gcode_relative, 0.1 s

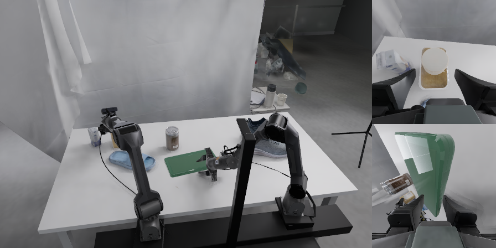R 282 38 30, 57 54 -62, -70 -7 -71, 46. L 553 449 111, 70 2 -71, 4 -100 1, 90. Camera -656 272 932, 82 -14 -56, -17 -99 0

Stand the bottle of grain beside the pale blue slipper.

T1 G91 G1 X-6.7 Y-4.5 Z9.9 A0.0 B0.3 C0.0 S46.2
T2 G91 G1 X-9.7 Y-0.8 Z14.1 A0.0 B0.0 C0.0 S91.3
